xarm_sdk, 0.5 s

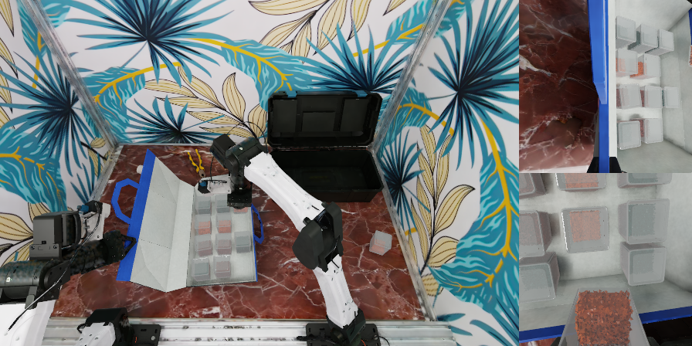R 340 -11 187, 15 10 -98, 99 1 15, 50. L 176 248 245, 59 -34 -73, 7 -88 47, 5. Camera -111 -66 884, 62 -1 -78, 0 -100 1
right.set_servo_cartesian([340.4, -11.0, 187.0, 171.3, -5.7, 91.7])
right.set_gripper_position(463)
left.set_servo_cartesian([176.5, 247.8, 245.1, 147.3, -30.1, 22.2])
left.set_gripper_position(44)

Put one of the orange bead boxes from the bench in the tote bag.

right.set_servo_cartesian([341.0, -3.3, 172.1, 173.9, -4.2, 94.4])
right.set_gripper_position(358)
left.set_servo_cartesian([176.7, 247.9, 245.1, 147.3, -30.1, 22.3])
left.set_gripper_position(0)
